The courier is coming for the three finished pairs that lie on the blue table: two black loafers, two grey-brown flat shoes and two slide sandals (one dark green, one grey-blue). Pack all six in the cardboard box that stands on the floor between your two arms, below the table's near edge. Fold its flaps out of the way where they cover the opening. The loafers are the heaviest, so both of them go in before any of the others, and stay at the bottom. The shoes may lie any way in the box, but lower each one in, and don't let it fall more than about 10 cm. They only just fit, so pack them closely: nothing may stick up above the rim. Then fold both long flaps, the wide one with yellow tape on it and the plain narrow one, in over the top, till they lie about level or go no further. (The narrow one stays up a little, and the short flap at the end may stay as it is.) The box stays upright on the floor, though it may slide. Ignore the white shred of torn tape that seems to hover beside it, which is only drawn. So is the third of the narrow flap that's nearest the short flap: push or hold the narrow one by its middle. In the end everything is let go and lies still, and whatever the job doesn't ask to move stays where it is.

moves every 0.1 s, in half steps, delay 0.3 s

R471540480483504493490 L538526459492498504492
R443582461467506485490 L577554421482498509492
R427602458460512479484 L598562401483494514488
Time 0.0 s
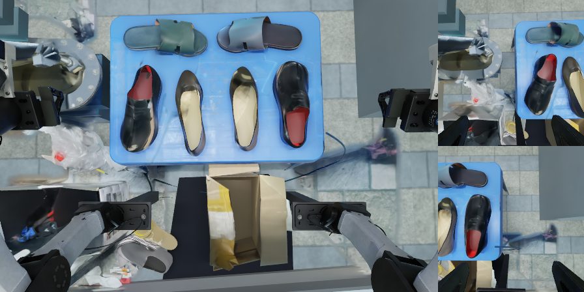C586 R586634285497588547600502504092 L411633282498588547600502501092

R435596467466520475488 L590554400489486515491
R442588478471526472484 L579554409492478518488
R442594484470528470489 L576558417492472518491
R442600486470528470484 L576558425497468516488
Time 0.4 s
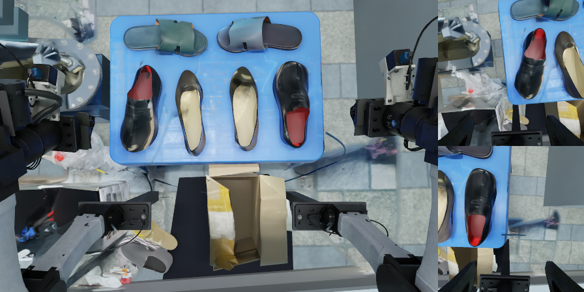C586 R573650279503596526600495508072 L429643267497593536599507491077

R437598487472526470489 L578556430503466511491
R443600501484524478490 L585558430503464509488
R448606517494522486495 L591560430502466507491
R471568518500516492500 L594562427498466508488
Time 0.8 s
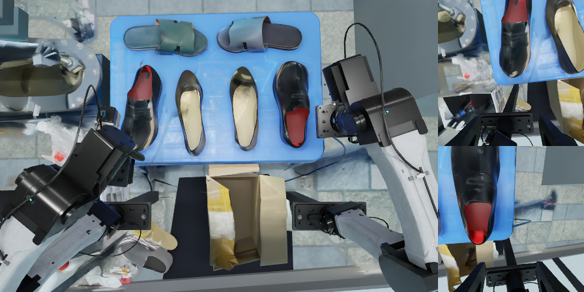C586 R561668276519598505598481505051 L445654251486595528598517488061

R489530507502512494500 L597562424495468511492
R499502504506506495500 L604564417491472514488
R498498506507504498500 L611562413488474511491
R496498505505502497500 L618558411488476505488
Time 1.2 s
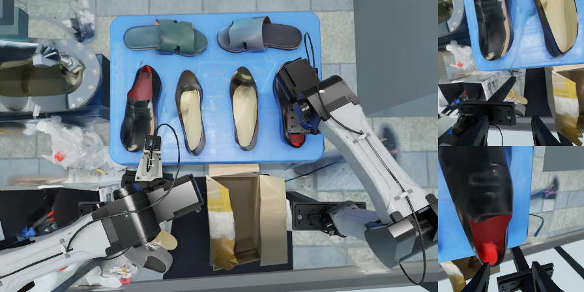C586 R555681277525597498597475500047 L460664240477594524596525492047

R497498503 L621558408487478502491
R499498504 L622560404487482502488
L623562402484484503491
L623564402483484501488
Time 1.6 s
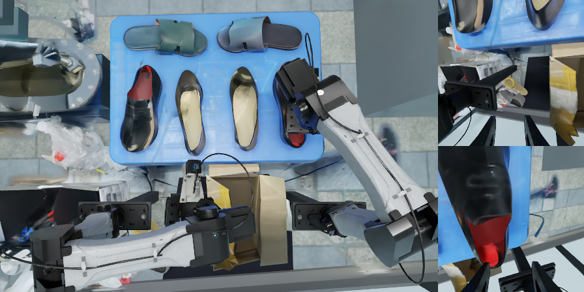C586 R555681277526597499597474498047 L479677224463592516592538497029

L621564402482484498491
L615564400480486496491
L608562397478488495494
L601590410480490496491
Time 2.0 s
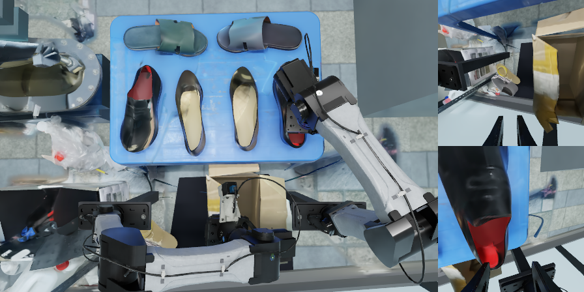C586 R555681278526596500596474497047 L499689210459591507591541498013

L598616422484490499495
L564644449491492510500
L533656468495492517500
L510642482498494512500
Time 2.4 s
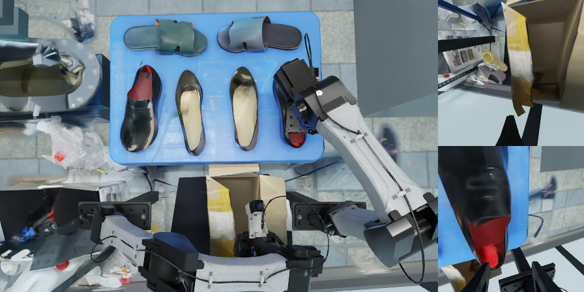C586 R555681278526596500596474497047 L517704197461592498592539497000

L511626487497494503500
L507570490
L500532492
L502510492
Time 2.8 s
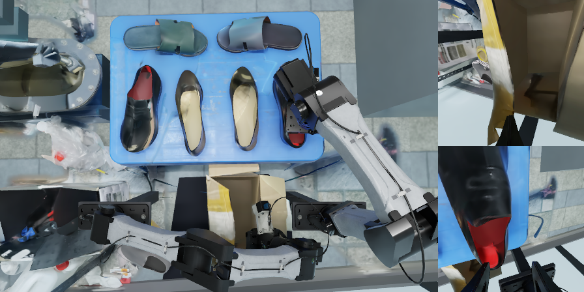C586 R555681278526596500596474497047 L521730194455589497589545498000

L504506493
L504508493
L504508493
L504506493
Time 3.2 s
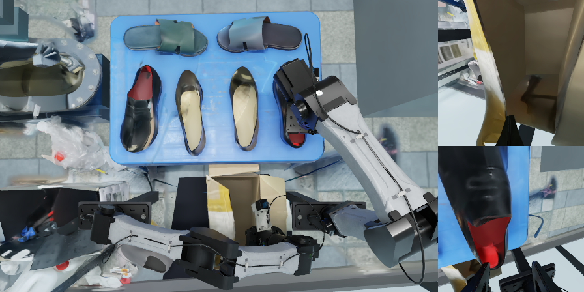C586 R555681278526596500596474497047 L520733194454589496589546498000

L504506495
L504502495
L503500497
hold
hold
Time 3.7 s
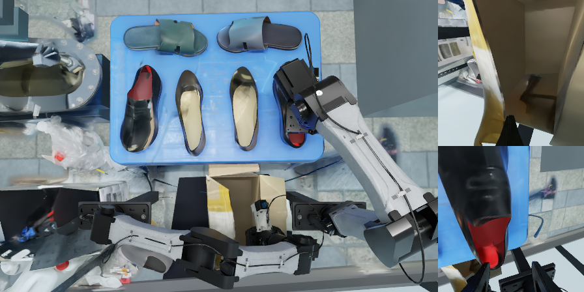C586 R555681278526596500596474497047 L520734193454588495589546499000

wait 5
R510532488496502499500 L481520500501502503500
R520564477493502496500 L464538501503502505500
R528594471491504495500 L445552502503502509500
R527602479493504496500 L449550501502500507500
R520580496496504499500 L465548499502500501500
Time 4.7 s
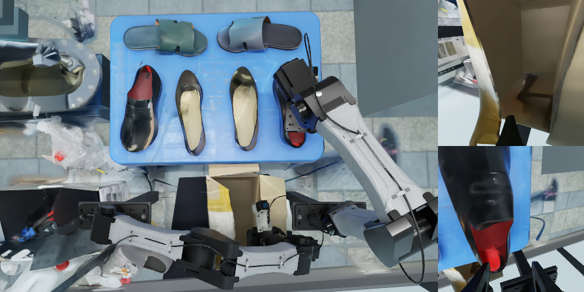C586 R555685278526597501597474497047 L520738193455589495589545499000

R516562503494504498500 L473550500501498498500
R516538501494504498500 L467510498501500496500
R515524492495504496500 L455474496501500496500
R515518486493502496500 L445434495502500488500
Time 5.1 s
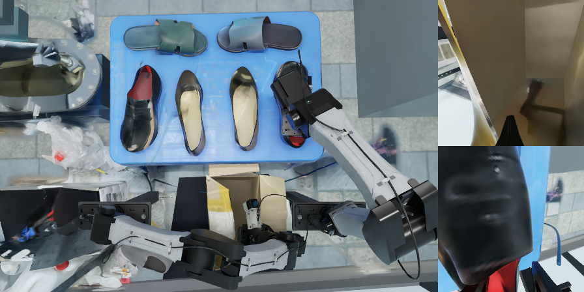C586 R555698279525597502597475496047 L515749192456590495590544498000

R515516486493502496500 L454404494502500473500
R515516486493502496500 L441408494502500467500
R515516486493502496500 L428422496504498468500
R513514485492502498500 L410446501507498471500
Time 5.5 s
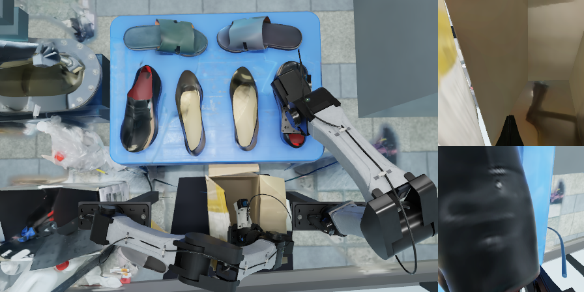C586 R555699279525597503597476496047 L506746191462592495592538498000

R508512488494502498500 L403462503509498471500
R502508492 L412478508510498476500
R500504494 L424488510508496480500
R499504496 L446496510507496479500
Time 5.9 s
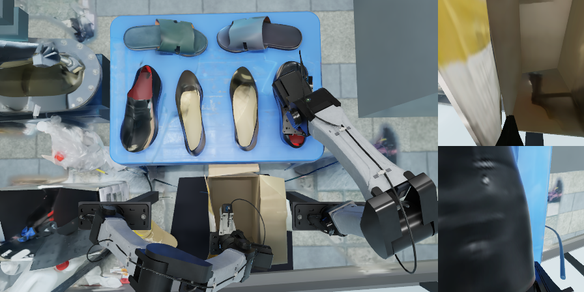C586 R557700278526596501596474495047 L495738189483598494598517498000

R499502497 L458498508507496479500
R499502497497500501460 L505460510507496485500
R499500497497500501460 L548420513505496489500
R499496504501500503476 L574390517505498491500
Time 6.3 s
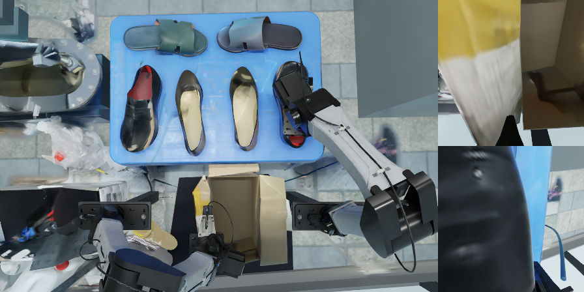C586 R557701278527596501596473495047 L486738188496600495600504498000

R494494506503500503491 L586378521503500490500
R494494505503500503492 L555414524504502493500
R494494505501500503492 L532452518504502493500
R494494505501500503493 L510478516504504495500
